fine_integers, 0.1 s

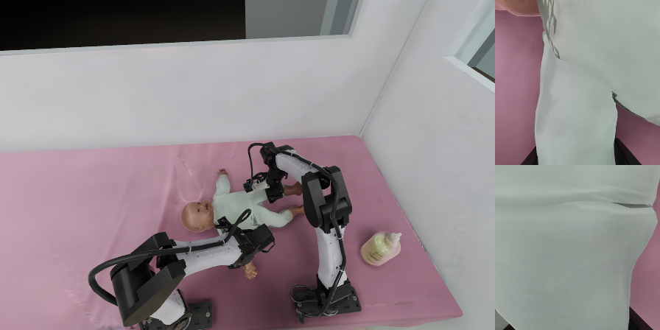R 391 -105 59, 2 12 -99, 99 15 4, 64. L 196 49 39, 45 16 -88, 46 -89 7, 55. Camera -87 13 828, 64 -4 -76, -9 -100 -2
39139,-10526,5926,-19991,-23306,-1616,6446,19584,4877,3914,-29121,-7378,-7560,5526

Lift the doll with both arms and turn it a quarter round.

38010,-10064,2220,-19469,-22826,-1361,2468,19223,6396,2325,-28215,-6495,-8115,1430
